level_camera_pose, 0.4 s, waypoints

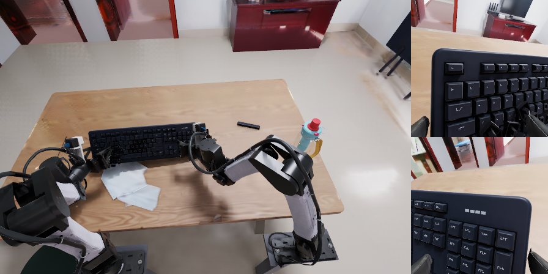R -75 697 532, -53 22 82, 84 23 48, 92. L -423 678 471, 23 21 95, 96 -22 -18, 92. Camera 798, -1 79 62, 100 1 0
R481674383447522582584523548092 L394670368523521595596478482092

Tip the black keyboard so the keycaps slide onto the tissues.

R477664377440499580579515560092 L404666362540504591590481461092
